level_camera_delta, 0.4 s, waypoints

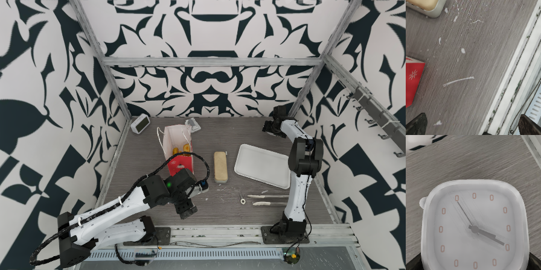R 447 808 689, 23 84 48, 91 -1 -42, 90. L -46 723 235, 37 91 15, 39 -1 -92, 91. Camera 882, 1 78 63, 100 -1 0

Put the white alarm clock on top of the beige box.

R501490501502500500459 L500500500500500500501
